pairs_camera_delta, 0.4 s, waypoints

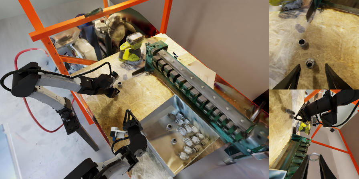R -28 113 733, -26 -80 54, -36 -44 -82, 26. L -125 -1 960, 45 0 89, 77 50 -39, 57. Camera 875, 1 -56 -83

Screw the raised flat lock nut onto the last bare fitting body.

R: position x=+0 y=+0 z=-1 rotation rx=-0.2 ry=-0.1 rz=+0.4 grip=-26 | L: position x=-4 y=-7 z=+3 rotation rx=+3.0 ry=-1.5 rz=+0.0 grip=+1
